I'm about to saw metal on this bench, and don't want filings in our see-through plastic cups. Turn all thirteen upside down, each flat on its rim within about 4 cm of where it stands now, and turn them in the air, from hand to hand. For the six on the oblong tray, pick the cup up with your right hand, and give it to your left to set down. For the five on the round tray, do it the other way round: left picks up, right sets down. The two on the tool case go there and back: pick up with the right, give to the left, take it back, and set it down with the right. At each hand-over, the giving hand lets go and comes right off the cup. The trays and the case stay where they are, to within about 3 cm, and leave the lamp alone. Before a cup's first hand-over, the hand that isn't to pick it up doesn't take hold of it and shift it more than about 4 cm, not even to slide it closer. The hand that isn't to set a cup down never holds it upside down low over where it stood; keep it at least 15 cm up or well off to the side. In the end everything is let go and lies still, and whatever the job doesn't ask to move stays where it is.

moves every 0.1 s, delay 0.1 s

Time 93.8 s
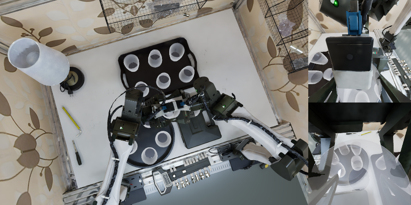C583 R517696267414549484482500598094 L518683266585548521526497404076

R534476495491503505500 L496493499489488482490
R530481488483506507500 L500490501487484477490
R527487484477509508500 L504486504486482474490
R524492484470513509500 L507483504485480471490
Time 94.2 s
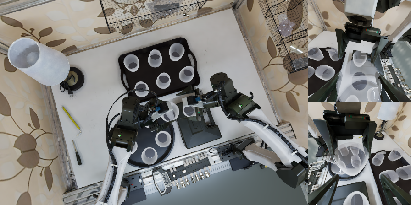C583 R527689267410543488490507599094 L517685263588537529538478410076

R520489487468517512500 L509479505484479470490
R519485490466519514500 L509477506484477467490
R518481491464521515500 L509477507484475465490
R518480493463522516500 L507477508483472463490
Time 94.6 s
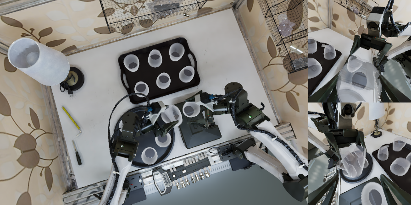C583 R534687263405531495508538592094 L520685260589520541546450426076

R519480494462523516500 L504476509484470462490
R520482495462524516500 L502474510485469460490
R521483498462525515500 L498473511485467459490
R521486499463525514500 L495475511485466458490
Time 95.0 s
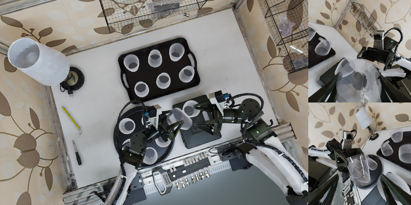C583 R540681258402517509518569570094 L526685258580505559541423451076

R521489501463525514500 L492477511485465458490
R521494501464525512500 L489481512485464459490
R520497501465524511500 L486486513485464459490
R518501501467521509500 L484493513484465462490
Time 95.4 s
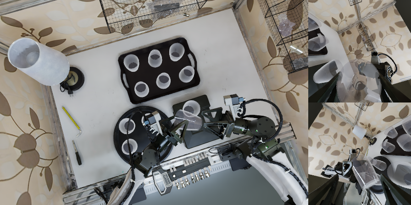C583 R547673255404506527518589542094 L531680257561492579521406473076

R516509502468519507500 L483500513483467465490
R514512504472516505500 L482500511486470469490
R512511503477514504500 L484497511489474473490
R508511505485510502500 L485494511494480480490
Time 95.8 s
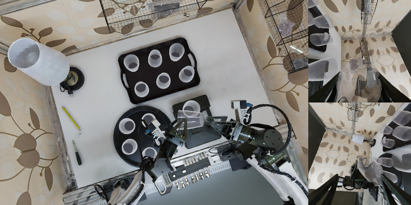C583 R551673254408508538514598515094 L530681257538493592500400492076

R505508505491507500500 L487494510497486486490
R503506505496505500500 L490496508499490491490
R502504503498503500500 L494498506499494494490
R502502502 L497497505500496496490
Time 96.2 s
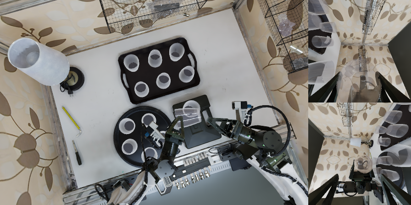C583 R552675255410510542514599507094 L527680259528492596491401495076

R501502502 L499497505500497497490
R501502501 L500498504501497498490
R501502501 L500499502
R501502501
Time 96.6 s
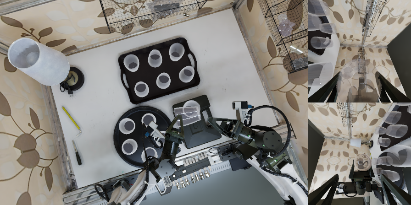C583 R552674256410510543514599507094 L527680260525492597489401494076

R500503500
R500502500
hold
hold
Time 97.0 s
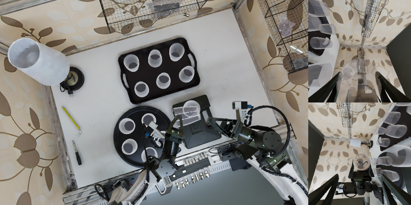C583 R552675256410510543514599506094 L527679260524491597488401494076

hold
R490501505
R481503510
R470505517
R466504522
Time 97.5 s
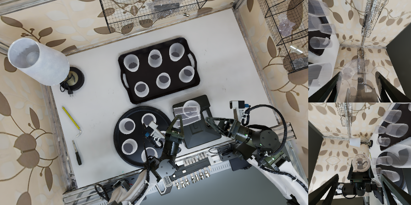C583 R548678257410513541517598505094 L527679260524491597488401494076

R468497522503502502500
R472491520505502504500
R480485516506502505500
R485482512505502506500
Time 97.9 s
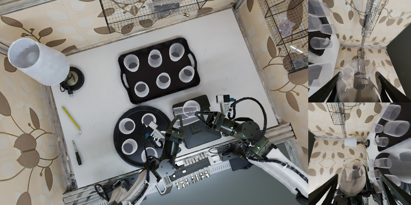C583 R538683263410517541520598503094 L527680260524491597489401494076

R490482508504502505500
R493482505504501505500
R496482503504501504460
R497482502504500504460
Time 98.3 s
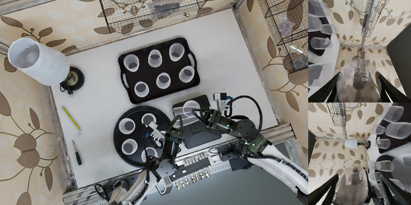C583 R536681264410514542517598505075 L527680260525492597490401494076

R497488501502500503460 L499497500
R498493501500500501460 L499497500
R498493501500500501460 L499497500
R498493501500500501460 L499497500
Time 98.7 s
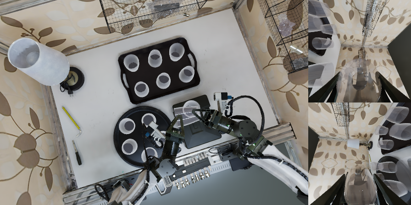C583 R536679264410512542517598507062 L527680260524492597491401494076

R498494501 L499497500
R499495501
R500496501
R500496500
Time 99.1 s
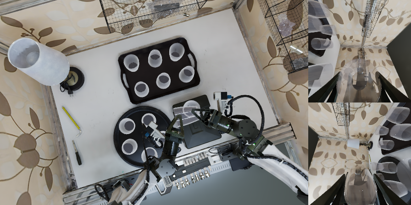C583 R536679265410513542517598507062 L527680260524491597490401494076

R500497500
R500497500
R500497500
R500497500
R500497500
R500497500
R500498500
R500498501
R500498501
R500498500
R500497500 L501500499500501499520
L501500499500501499520
L501500499500501499517
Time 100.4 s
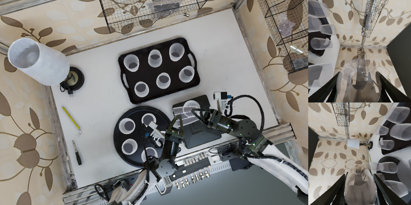C583 R535678265410512542514599503062 L527678260526489596485401492094

R500502500504500498490 L498507501498498504500
R500506499505499497490 L497511503497497506500
R501506499505499497490 L497511503497497506500
R500506499505499497490 L496511497497497506500
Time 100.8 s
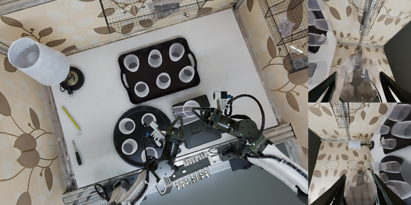C583 R535677265410511543513599503062 L528677259527488596484402492094

R500507499503499497490 L494509492498497505500
R503507497504499494490 L491509479499497504500
R505507495505498492490 L487510469499498503500
R508508491508497487490 L486512468500500509500
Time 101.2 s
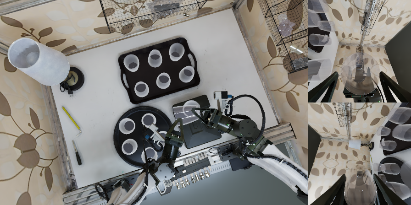C583 R536677265410511543517598509062 L527680254528491596487401494094

R510509487511496484490 L485512473502503514500
R511511482513494480490 L487517480504506522500
R511511479515493477490 L492523482504511530500
R511516476517492474490 L497528485505516537500
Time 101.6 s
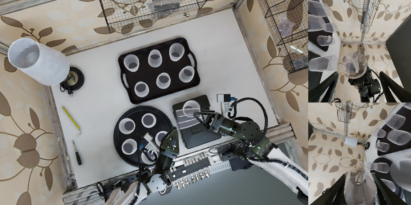C583 R539679260411519541530592524062 L522681245534491594499400491094

R513521475518492472490 L497529487505518541500
R515526476519493470490 L499534489505520545500
R517527478519494470490 L501540487505523548500
R518528481520495469490 L502545487504524550500
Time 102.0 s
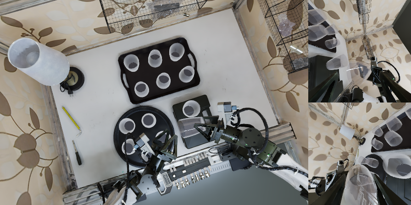C583 R541683251412532536547576546062 L519684242550498587531407480094

R520528483520495469490 L501549485504525551500
R521527486520496470490 L501549484503526551500
R521525489520497472490 L499543484504527549500
R521523492518498474490 L498535485505527547500
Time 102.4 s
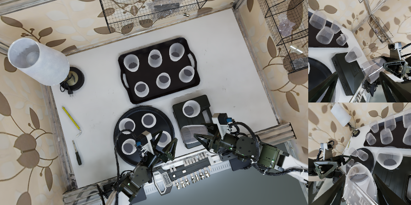C583 R544692244420547536558550564062 L516697239562523575565431467094

R520520495517499476490 L496532485506527546500
R518515499514501480490 L494532484507527546500
R516512502512502483490 L492533485506526546500
R514510504509503487490 L491533486506524544500
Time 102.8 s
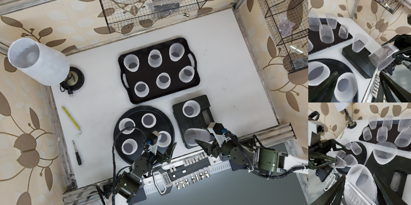C583 R548697240427556540562528573062 L514704236564546562577465446094

R513507504507503490490 L489532487505522541500
R512504502505503493490 L490528489505519536500
R511503501504503495490 L491525491505516531500
R510502501503503497490 L493516495504511521500
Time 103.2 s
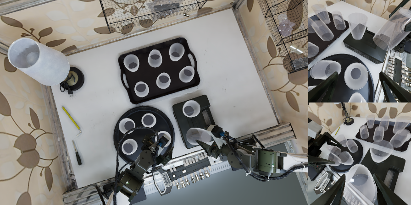C583 R549699240431558543563519575062 L512712232556565551571494430094

R509501503501503498490 L494509499503506513500
R508502504500504498490 L495503502502502507500
R508503503500503497490 L498499503502501504500
R507504503500503497490 L499498504502500503500
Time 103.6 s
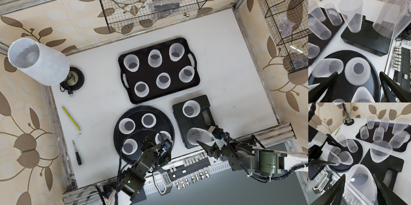C583 R550698240430557544563519575062 L510714231552569549568501426094

R507504503500503497490 L500498504
R506503503500503498490 L500498503
R504501502 L500499502
R502500501
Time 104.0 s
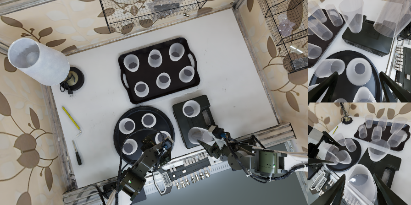C583 R551700241433559546565516574062 L510714232551570551568504426094

hold
R500498500
R499498499
R499498499
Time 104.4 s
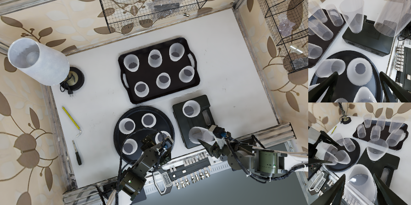C583 R552700241434559546566516573062 L510714232551570551568504427094

R499498499
R499498500
R499498500
hold
hold
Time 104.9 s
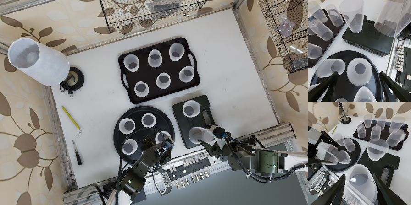C583 R552699241433559546566517573062 L510714232551570551568504426094

hold
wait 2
R498510500499500493490 L503510502496500502500
R497521501499500486490 L507520504492500505500
R496533502500500478490 L508529507489500507500
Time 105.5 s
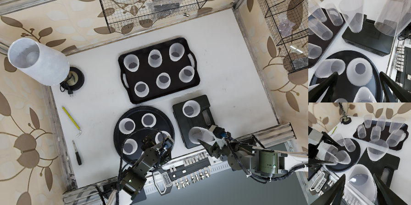C583 R551700241436561546566515573062 L511716232549573548567503426094

R498541503500500473490 L507532508490500507500
R501536503500500476490 L505525507493499504500
R502527503501500481490 L504519506497499502500
R504516503501500488490 L503509505
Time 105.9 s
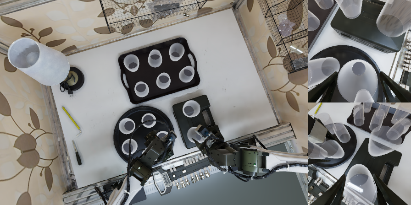C583 R549713241454576545567497574062 L512727233543582538567500425094

R505510503501500492490 L503505505
R507509502501500493514 L501503503501499499460
R507509502501501494513 L500504501500499499460
R508508502501501494512 L499504500499499500460
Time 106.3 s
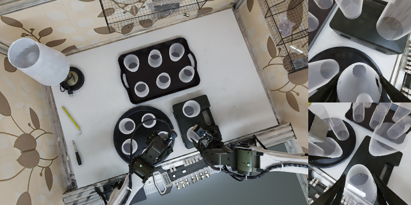C583 R548713241455577545567496574074 L513727235544581540566501425075

R508507502501501495500 L499504500499499500460
R508506503501501495500 L499504500499499500460
R507505503501501496500 L499504500499499500460
R507500501500500496500 L498498500500499499490
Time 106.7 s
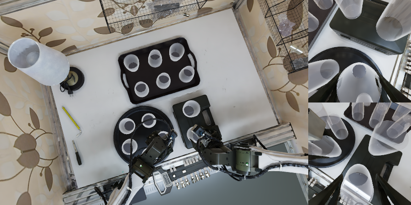C583 R549714241457578546567494574074 L513727235544581540567501425075

R507494500500500497500 L498492499501499499490
R508483497 L499481499504499497490
R508474495 L499470499506499495490
R508468498498502503500 L499456501509499493490
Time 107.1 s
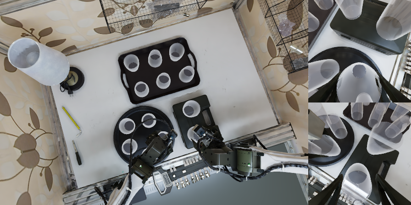C583 R550710241458579546567493574074 L513724234545579541567501426075

R508468499494504506500 L500449502511499492490
R504473502490506512520 L500447504507497488490
R498477501485507516520 L499450505503494484490
R491481499481507521511 L499455505497491478490
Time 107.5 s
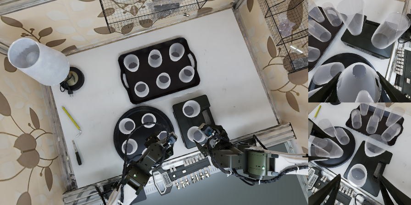C583 R551699243452576545572504569093 L514710236552570549568501427075

R483480497478507526500 L498458505492488473490
R476478496476508532500 L499458506489486468490
R471477495475508536500 L501456507487485464490
R468479494474508539500 L502455509486484460490
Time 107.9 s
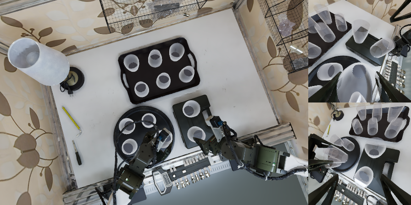C583 R548692244438569537574536556094 L512702238560561551576475441075

R468481495473509539500 L503454510486483457490
R467480496472509541500 L503456511486482456490
R467477498473509542500 L502461510485483456490
R470476500474509542500 L499467510484482456490
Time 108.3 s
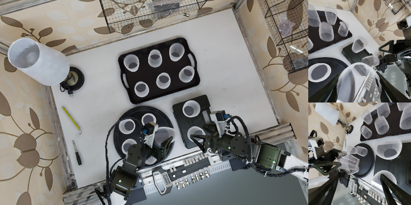C583 R541689244421552532561572533094 L512691242569544557570439463075

R471473501475509542500 L497468511484482455490
R475472503477509540500 L496468511486481455490
R478472504479509538500 L495467512487481455490
R482472505482507535500 L494468512489481458490
